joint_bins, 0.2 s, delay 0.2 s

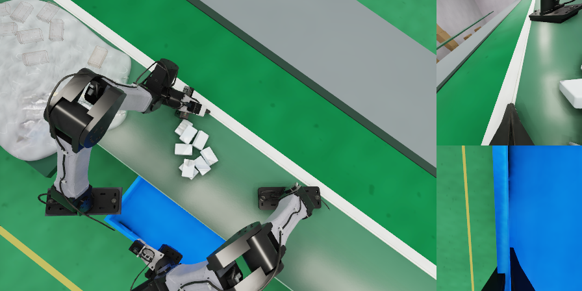R joints 119 134 83 -30 18 63, -170 97 -73, 20 27 -94, 81 -59 0, 4. L joints -34 126 60 19 58 65, 285 -51 14, -19 -90 -40, -88 34 -34, 0. Camera -4 -5 849, 20 -10 -97, -2 -100 10

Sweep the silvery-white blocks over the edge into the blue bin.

128 128 128 128 128 128 0 126 125 119 139 127 125 0
